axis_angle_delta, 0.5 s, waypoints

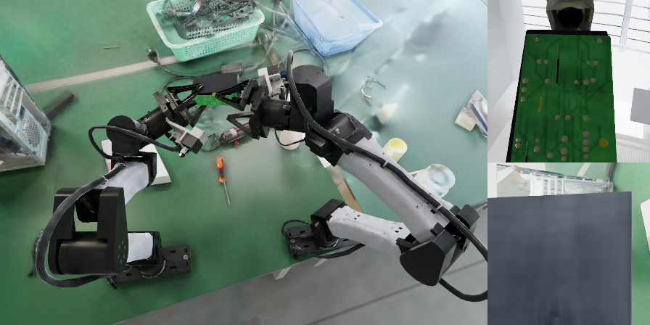R 225 -5 337, 48 84 -26, -2 -28 -96, 77. L 280 45 325, 36 -90 25, 4 -25 -97, 41. Camera -197 41 865, 47 -10 -88, -16 -99 2

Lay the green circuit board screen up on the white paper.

right position: 0.3 -0.4 0.3; rotation: 0.05 0.11 0.99 17.7; gripper: 7.8
left position: 0.0 0.0 0.0; rotation: -0.47 -0.06 0.88 0.1; gripper: 2.8
